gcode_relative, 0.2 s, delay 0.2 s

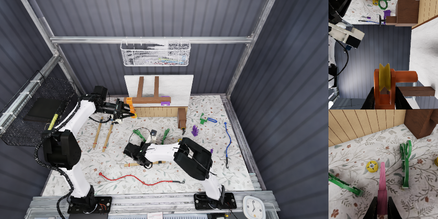R 298 4 71, 78 -21 -59, -34 -94 -11, 13. L 373 101 267, 0 -96 -29, 100 -1 0, 25. Camera -131 -53 891, 64 -2 -77, -2 -100 0

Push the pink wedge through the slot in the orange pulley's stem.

T1 G91 G1 X-7.4 Y8.3 Z31.4 A11.0 B-2.1 C1.9 S0.0
T2 G91 G1 X0.0 Y0.0 Z0.0 A0.0 B0.0 C0.0 S0.0
